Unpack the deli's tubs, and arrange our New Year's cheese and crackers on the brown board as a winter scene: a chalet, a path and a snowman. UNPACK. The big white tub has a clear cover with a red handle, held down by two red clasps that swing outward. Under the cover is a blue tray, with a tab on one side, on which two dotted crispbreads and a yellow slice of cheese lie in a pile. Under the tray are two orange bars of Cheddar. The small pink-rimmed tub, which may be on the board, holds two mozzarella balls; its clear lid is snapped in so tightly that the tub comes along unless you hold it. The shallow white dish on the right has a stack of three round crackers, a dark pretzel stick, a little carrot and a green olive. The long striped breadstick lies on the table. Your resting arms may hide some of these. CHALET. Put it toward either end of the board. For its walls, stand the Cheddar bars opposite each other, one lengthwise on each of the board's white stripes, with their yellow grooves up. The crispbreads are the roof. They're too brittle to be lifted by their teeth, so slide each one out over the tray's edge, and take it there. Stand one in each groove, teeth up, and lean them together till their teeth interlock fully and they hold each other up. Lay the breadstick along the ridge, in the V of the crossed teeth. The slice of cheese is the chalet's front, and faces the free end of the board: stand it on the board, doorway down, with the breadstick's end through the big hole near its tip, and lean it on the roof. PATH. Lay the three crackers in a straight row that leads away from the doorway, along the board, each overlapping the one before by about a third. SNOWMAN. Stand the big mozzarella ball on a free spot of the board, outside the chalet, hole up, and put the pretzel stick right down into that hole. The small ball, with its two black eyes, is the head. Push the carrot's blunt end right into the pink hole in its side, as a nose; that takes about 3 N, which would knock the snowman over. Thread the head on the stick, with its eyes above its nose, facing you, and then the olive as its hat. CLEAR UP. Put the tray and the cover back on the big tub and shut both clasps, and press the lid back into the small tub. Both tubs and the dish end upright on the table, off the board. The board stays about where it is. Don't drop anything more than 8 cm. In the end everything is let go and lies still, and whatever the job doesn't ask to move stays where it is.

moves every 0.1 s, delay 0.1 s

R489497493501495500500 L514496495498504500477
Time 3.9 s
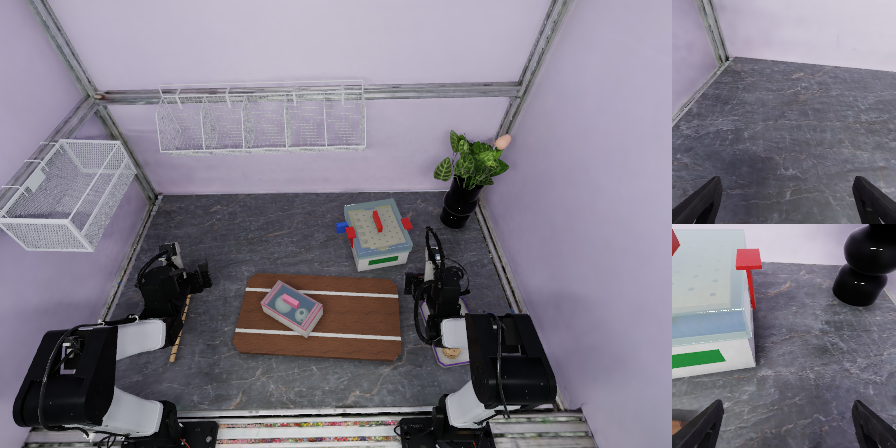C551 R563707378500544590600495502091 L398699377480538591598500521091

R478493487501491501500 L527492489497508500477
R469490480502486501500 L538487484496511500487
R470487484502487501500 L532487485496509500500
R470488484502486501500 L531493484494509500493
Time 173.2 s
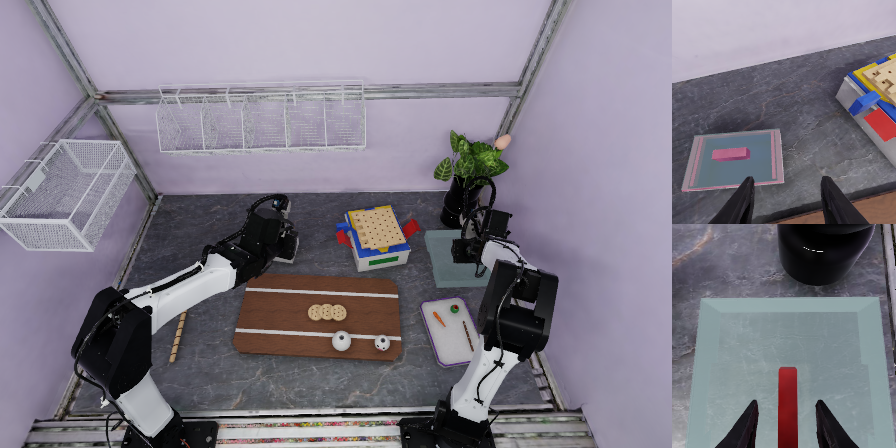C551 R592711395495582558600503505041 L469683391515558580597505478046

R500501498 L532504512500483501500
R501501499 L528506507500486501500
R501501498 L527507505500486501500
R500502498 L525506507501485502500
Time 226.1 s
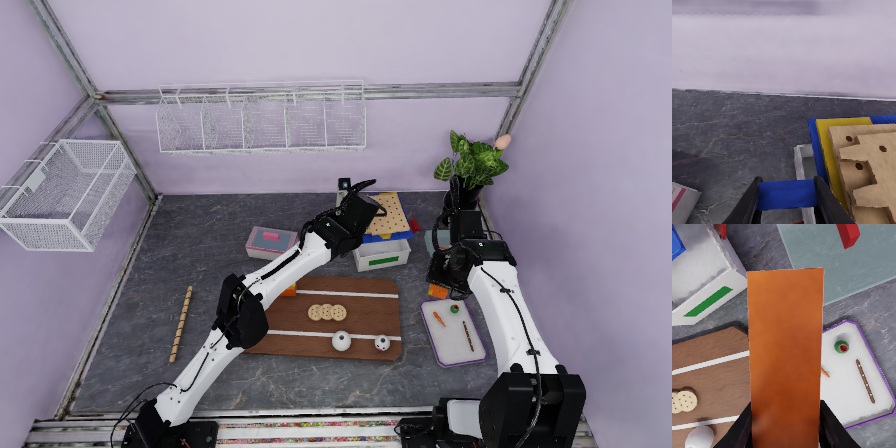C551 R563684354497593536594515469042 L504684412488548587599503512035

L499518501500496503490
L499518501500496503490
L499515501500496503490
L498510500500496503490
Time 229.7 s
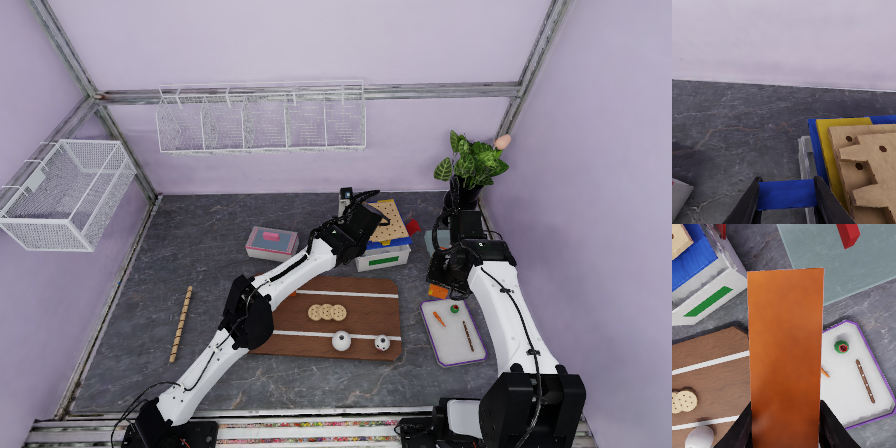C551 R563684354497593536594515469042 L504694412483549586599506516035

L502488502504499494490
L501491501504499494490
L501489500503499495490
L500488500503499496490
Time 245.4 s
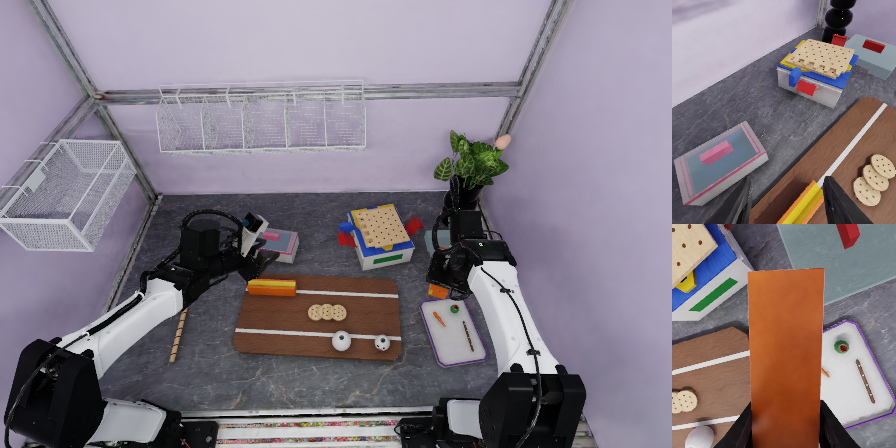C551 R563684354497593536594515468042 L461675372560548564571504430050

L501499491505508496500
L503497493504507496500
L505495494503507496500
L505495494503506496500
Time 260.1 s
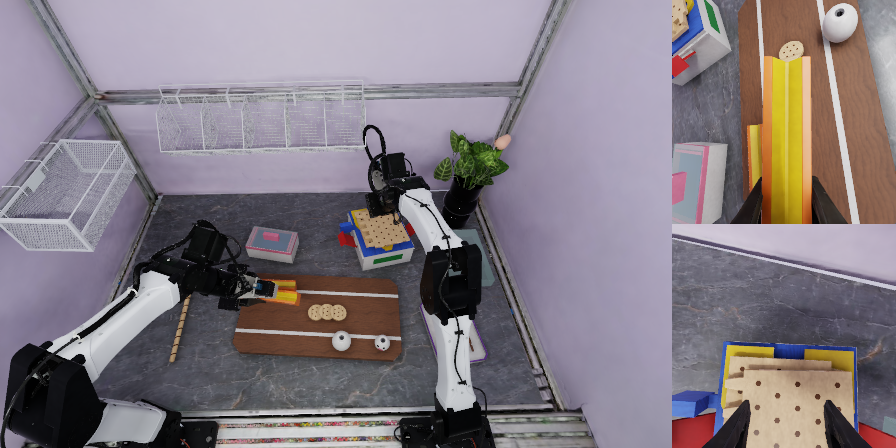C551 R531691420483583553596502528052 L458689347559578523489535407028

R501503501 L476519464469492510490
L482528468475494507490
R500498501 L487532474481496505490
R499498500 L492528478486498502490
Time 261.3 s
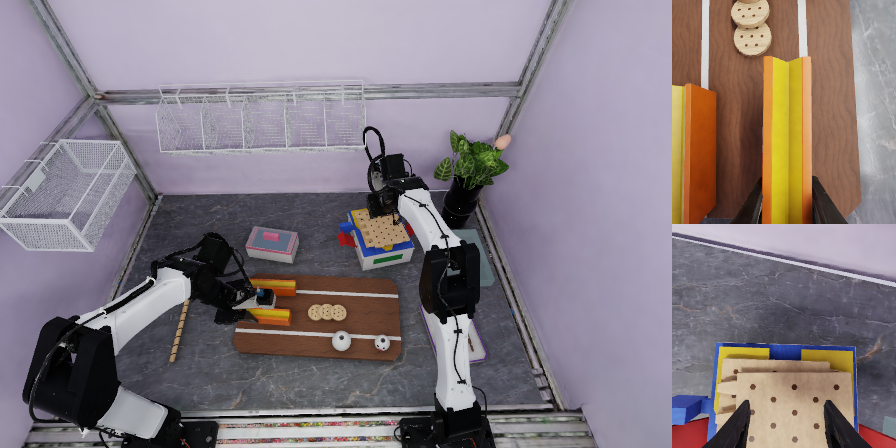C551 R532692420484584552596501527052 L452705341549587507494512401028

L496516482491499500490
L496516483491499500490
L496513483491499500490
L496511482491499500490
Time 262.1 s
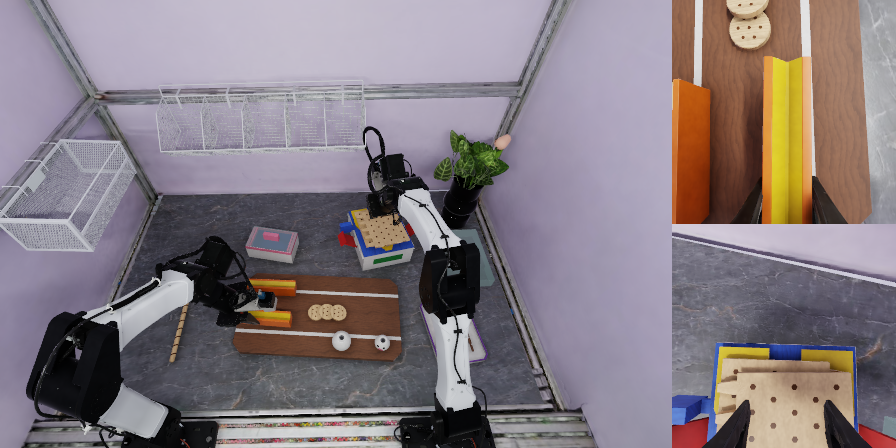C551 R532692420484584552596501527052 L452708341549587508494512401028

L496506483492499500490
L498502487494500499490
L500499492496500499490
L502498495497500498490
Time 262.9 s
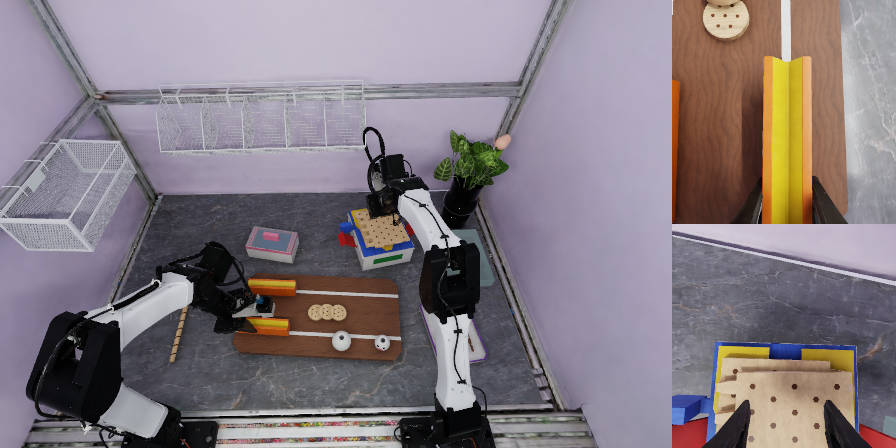C551 R532693420484584552596501527052 L451710337549587501495504400028

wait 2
R499500505 L501504500501500501490
R498501510 L502508499501499502490
R496502515 L502509499
R495506518 L502508501
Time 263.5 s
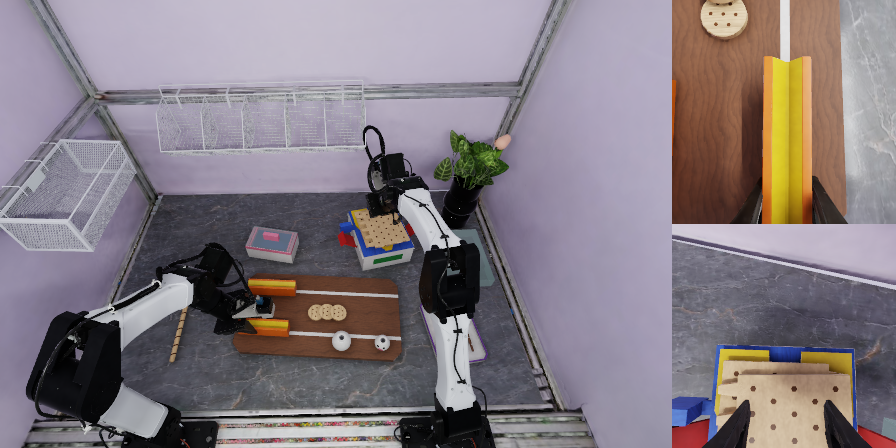C551 R531691422484583554596501527052 L451712336549587501496503400028

R496515513497499500500 L501506504503499502490
R498521509495499500500 L501506504503500502490
R499520503495499499500 L500505504502500502490
R498518502496499499500 L500504503502500502490
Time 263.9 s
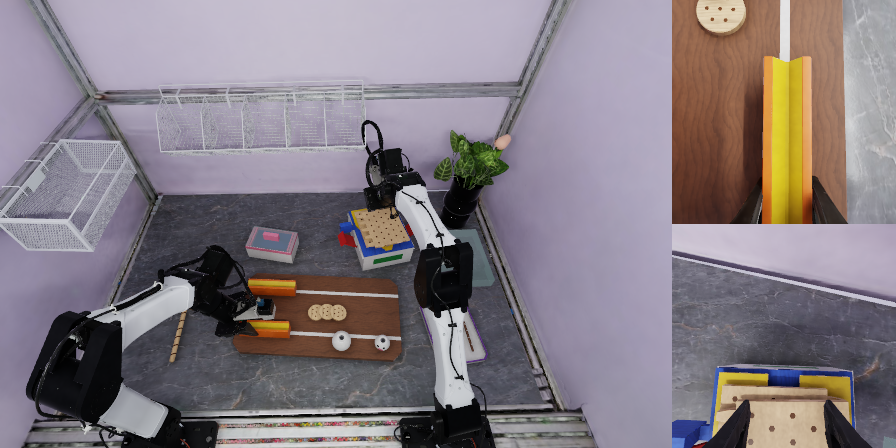C551 R530691427484582555596501527052 L451713336550587502498503400028

R498516500497499499500 L500504503
R499517501497499500500 L500504503
R499520501497499500500 L500504502502501502490
R499523501497499500500 L499504502
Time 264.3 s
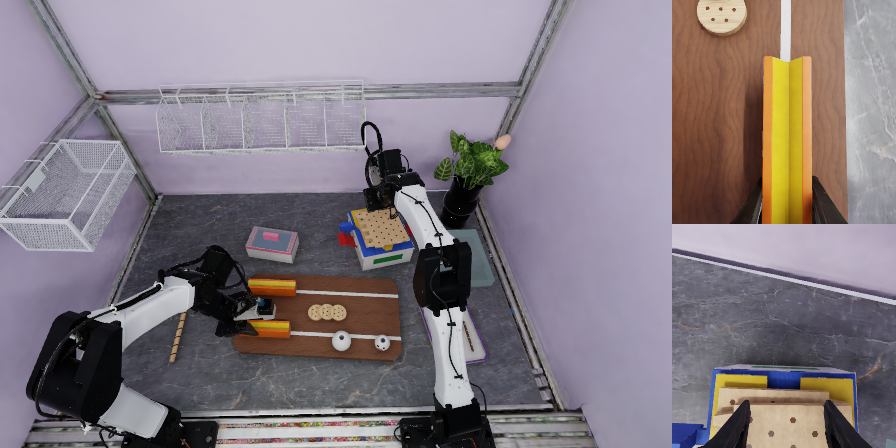C551 R530692427484582555596501527052 L452713336550587502498503400028

R498524501497499499500 L499504501
R498519501 L498503501
R498514502 L499502501
R499514502 L499502501
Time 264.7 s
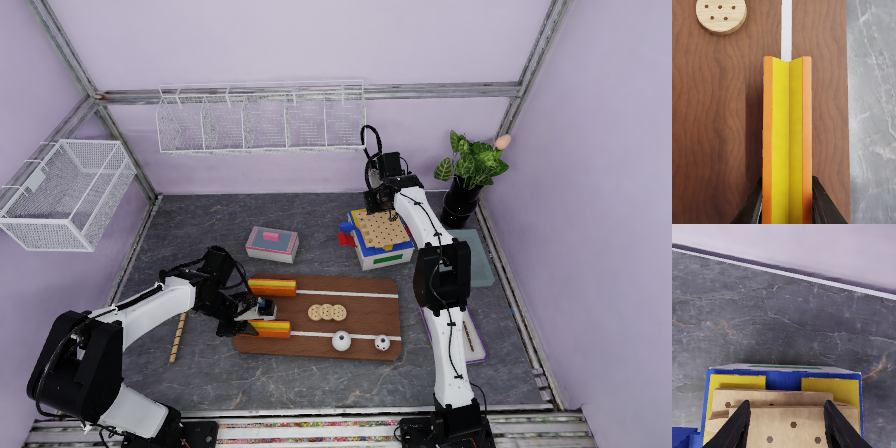C551 R530695427484583554596501527052 L452713336549587502497504400028

R500515501 L499502501
R500515501
R500514501
R499512500
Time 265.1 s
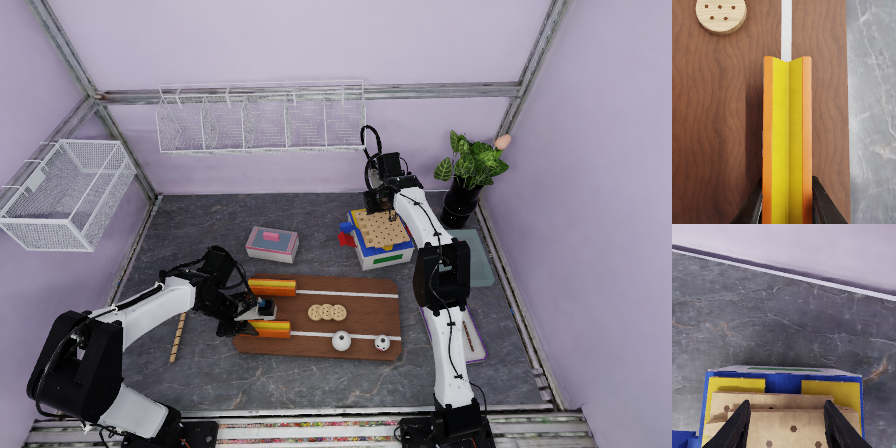C551 R530695427484582554596501527052 L452713336549587502497504400028

R499506500
L499502501
L499502501
hold
R501499494 L499502501500500501522
R503500490 L499502501500500501522
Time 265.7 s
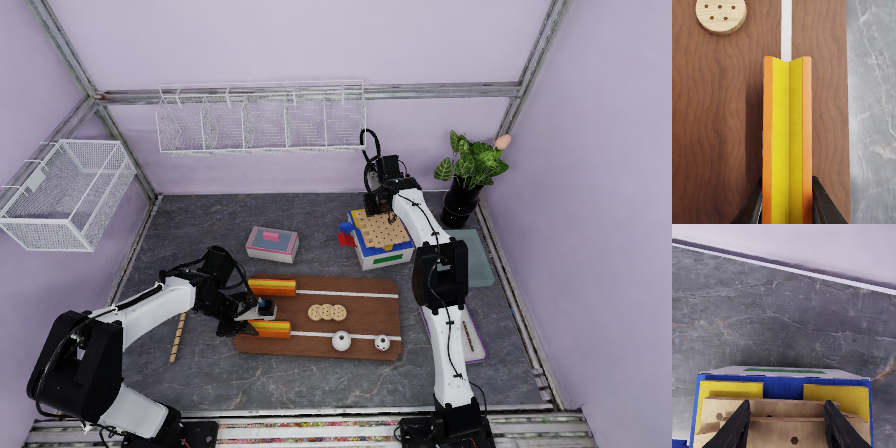C551 R530699428484583553596501527052 L452713336549587502497504400029

R504500485 L499501500500500501520
R505499478
R505499475496500500500
R506499475496500500500
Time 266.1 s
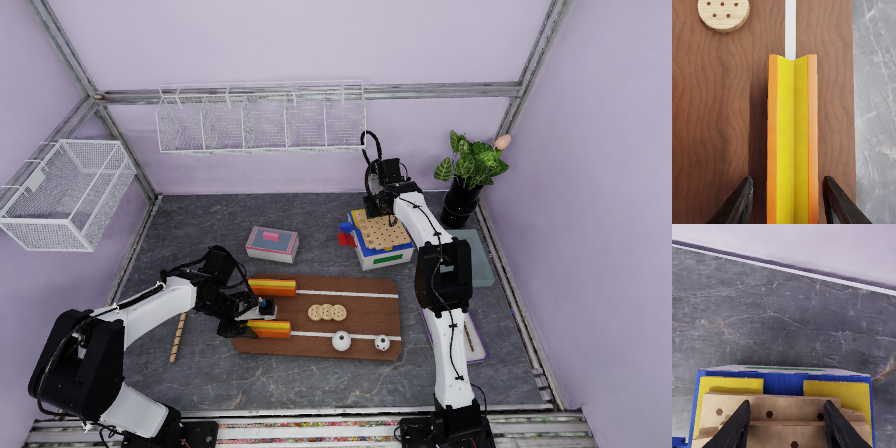C551 R530699426484582555596501527052 L452714337548588503497505400049

R506500475496500500500 L498491498
R505500474496500499500 L497484499
R505500474496500500500 L497476500
R505501474496500500500 L498469502
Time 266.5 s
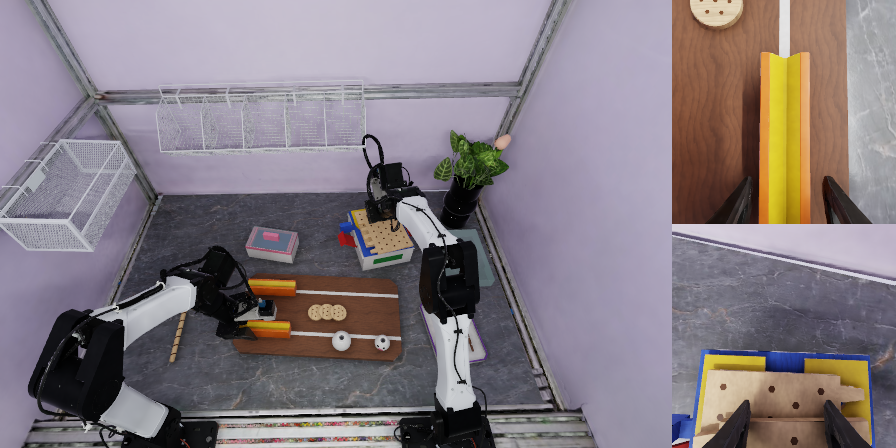C551 R531699422483582555596501527052 L451713336548588501497503400049

R506501474496500500500 L497467502
R506501474496500500500 L495469500
R506502474496500500500 L494472499
R507502473495500500500 L494473499
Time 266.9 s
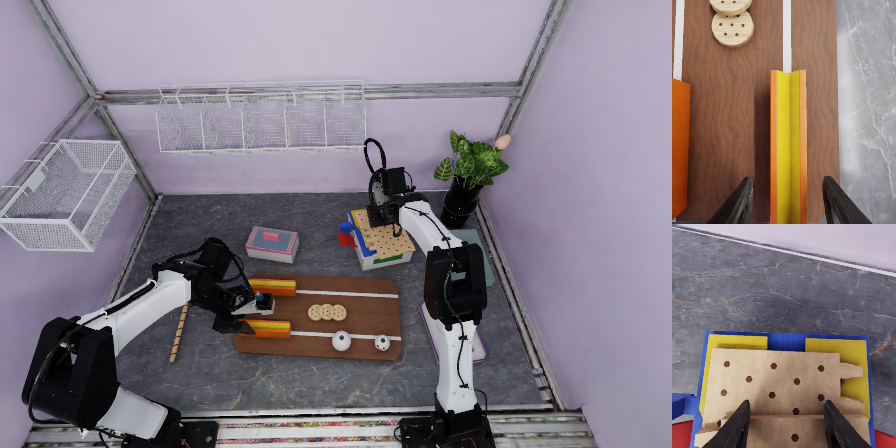C551 R532698417483581556596501528052 L451706337548588502496504400049

R506502478495500500500 L494465500
R505502482495500500500 L494456501
R504502485495501500500 L496450510502497495490
R504502485495501500500 L498451515501496491490
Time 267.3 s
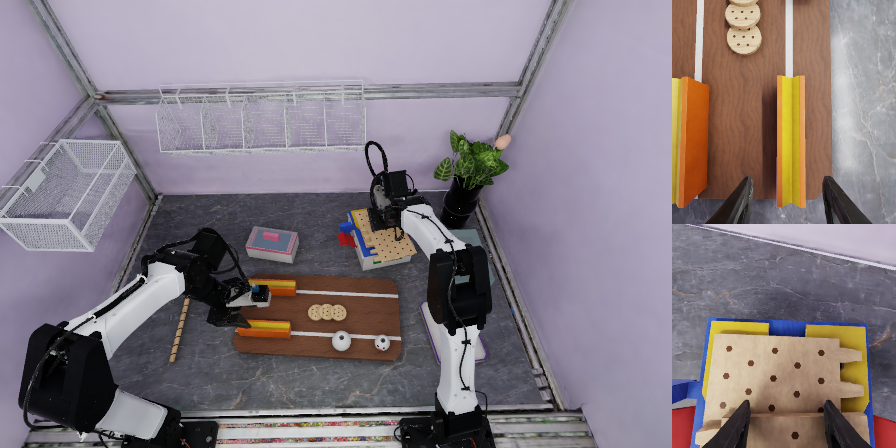C551 R533698415483581556596501528052 L450697338548588503497505400047

R504502485495501500500 L500462513499496490494
R504502486495501500500 L504467518498496487490
R504502487496500500500 L507473522497496485490
R503503490496500500500 L508474526498495484495
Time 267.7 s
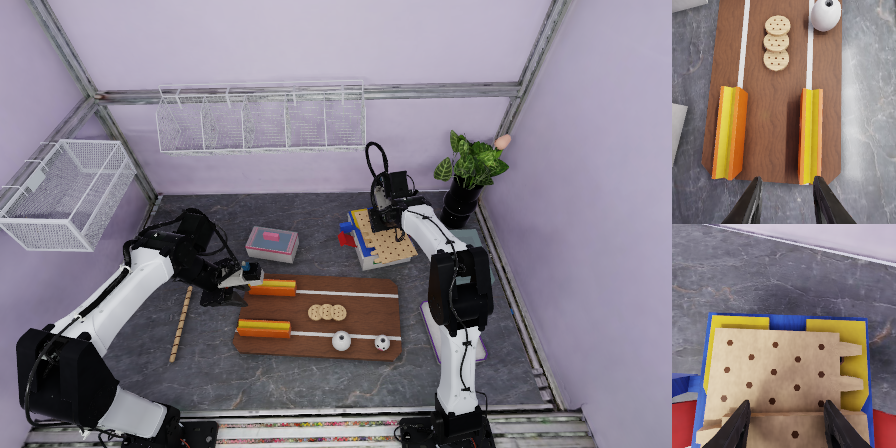C551 R533698413484582555596501528052 L449686345554584507503507400033

R502502493 L507478519499497486500
R501503497 L507479516500497487500
R500502498 L507480515499497488500
R500502499 L506481516500497488500
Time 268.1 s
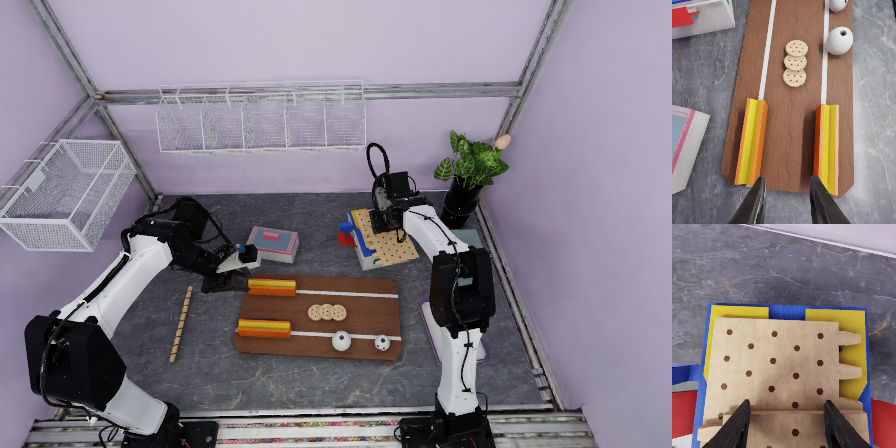C551 R534698412484583553596501528052 L450682351561579509506507400031

R500502499 L506482515500497489500
R500502499 L505484512500497490500
L505484513500498491500
L504485513501498491500
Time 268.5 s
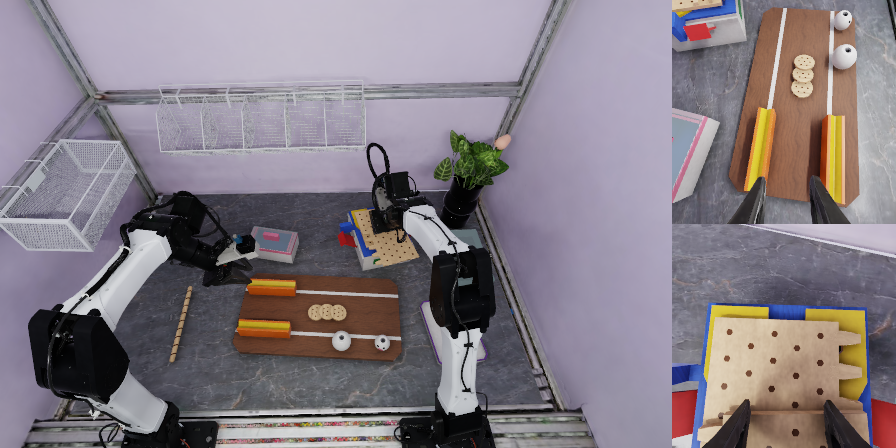C551 R534698412483583553596501528052 L451679355566574510509505401031

L504485513501498492500
L504486512501497492500
L503486511501498493500
L503488509501498493500
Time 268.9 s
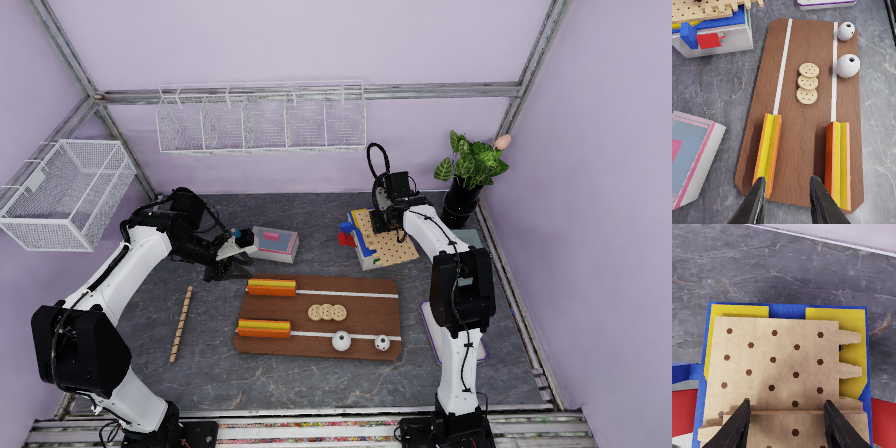C551 R534698411483583553596502528052 L452677357569572511511505401031

L502490507501499494500
L502491505500499495500
L501491505500499496500
L501492505501499496500
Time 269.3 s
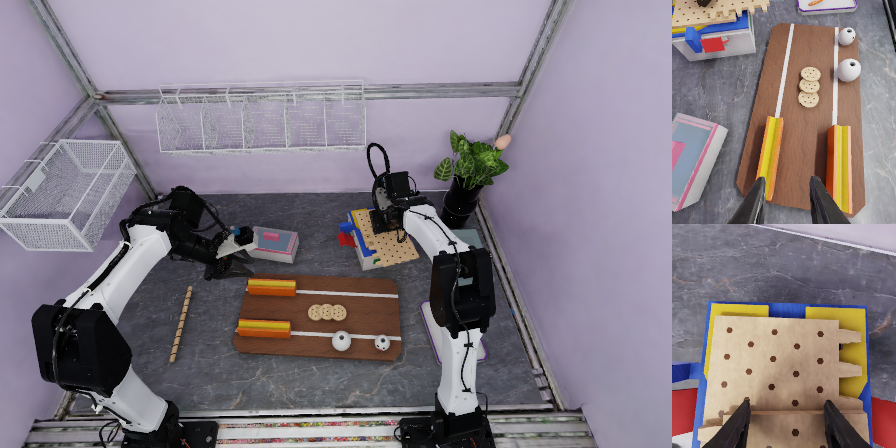C551 R534698411483584552596502528052 L452677358570571511511505401031

L501493504501499496500
L501495502
L501497501
L501498500
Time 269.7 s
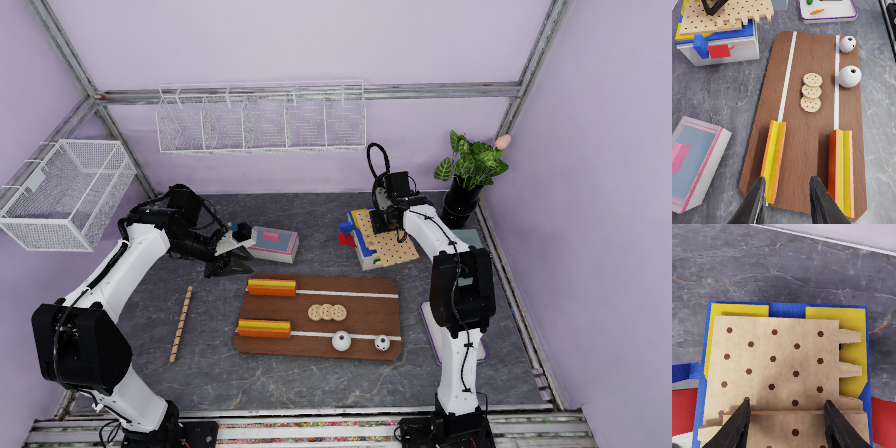C551 R534698411483584552596502528052 L452675359572568512513504401031

hold
hold
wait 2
L511502500497494505500
L523505501494487509500
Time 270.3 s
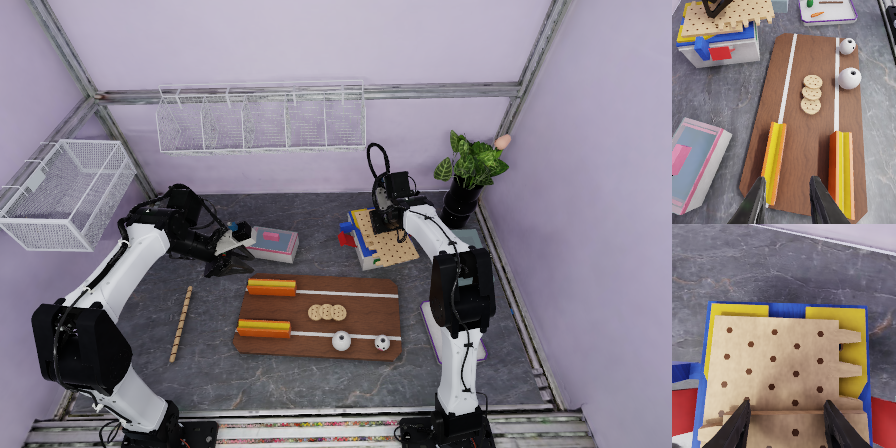C551 R534698411483584552596502528052 L452675359572568513514504401031

L532507501493481511500
L533508501493476512500
L528508504494471511500
L525509509496468511500
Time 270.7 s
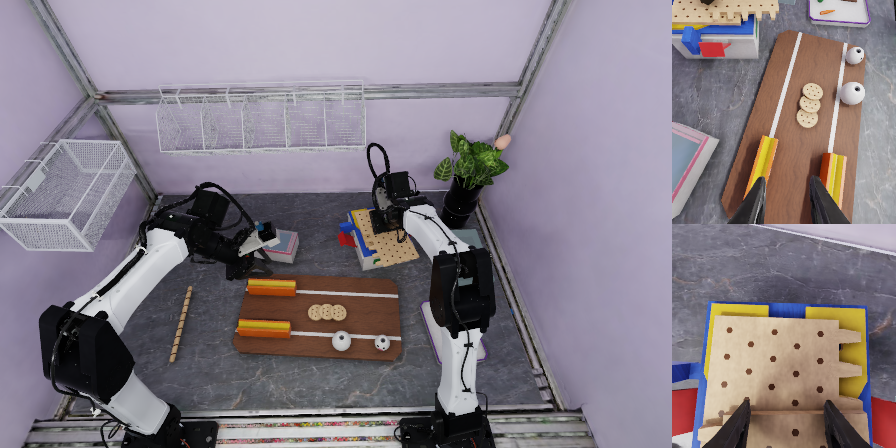C551 R534698411483584552596502528052 L463676358566574514522498402031

L525509511497466508500
L524508512499465506500
L523506512501465502500
L523503513503464500500
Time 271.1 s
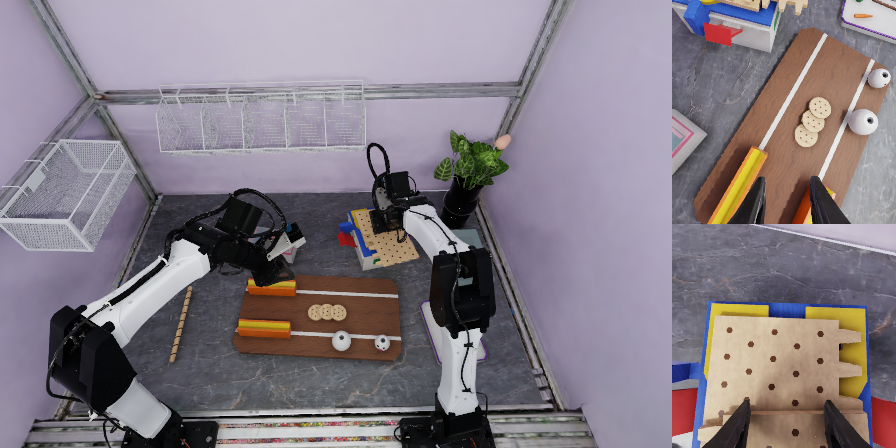C551 R534698411483584552596502528052 L475680357554581524548494413031

L523501514505465497500
L523499515506465494500
L522499516507465491500
L521499516507466490500
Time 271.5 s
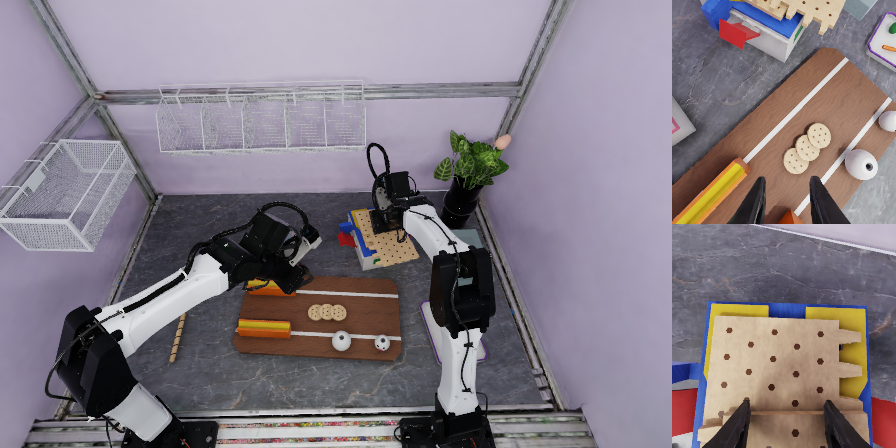C551 R534698411483584552596502528052 L485683357546581537570493429031

L522499516507467487500
L522499517507468486500
L522503516506469485500
L521505516506469484500
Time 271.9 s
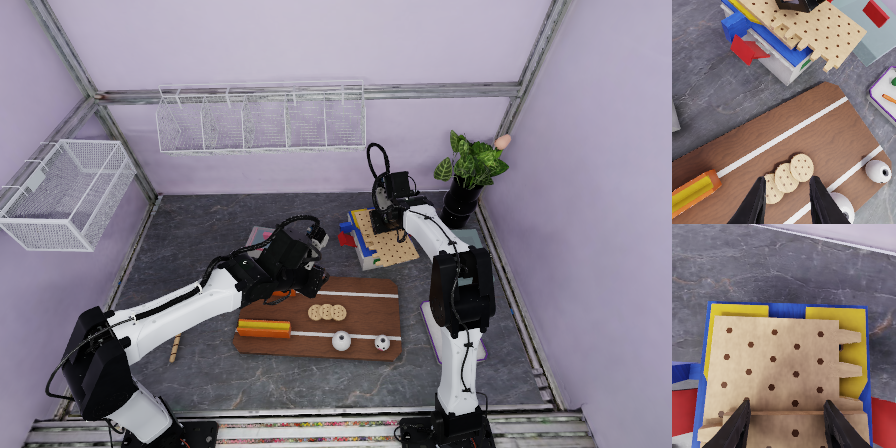C551 R534698411483584552596502528052 L494683358544574551585485449031

L521505515506470482500
L520503514506471481500
L519501514506472480500
L519501513506473479500
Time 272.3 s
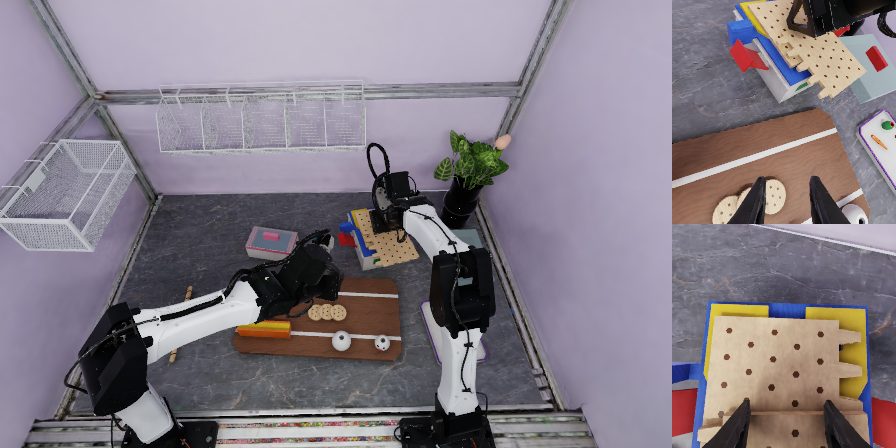C551 R534698411483584552596502528052 L502685358542567562591472469031

L518501512505475478500
L517501511505475477500
L516501511504476476500
L516500510504477476500
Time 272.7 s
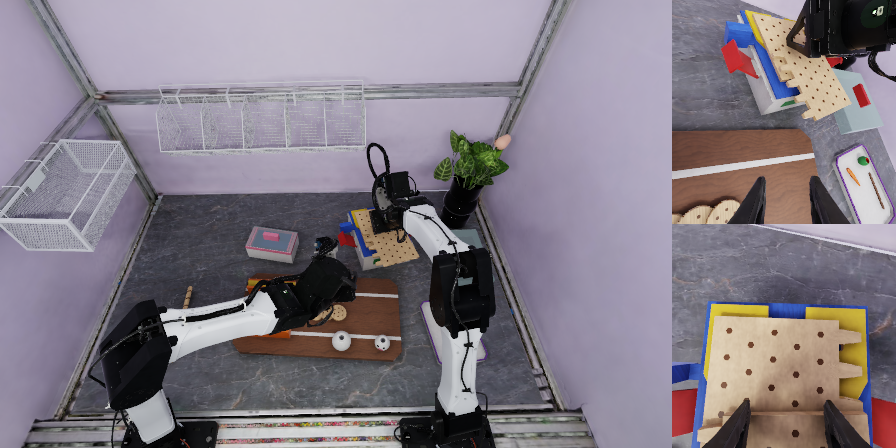C551 R534698411483584552596502528052 L510686360542558570588454486031

L515501509504478475500
L515500508504478475500
L514499508503479474500
L514498507503480473500
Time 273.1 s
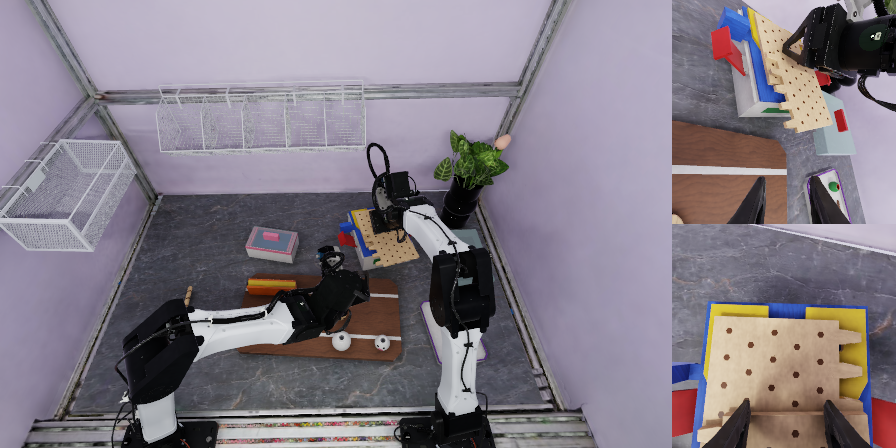C551 R534698411483584552596502528052 L517688360542550576578437498031

L514495508503481472500
L515492508503481471500
L516490507503482470500
L516489506503482470500
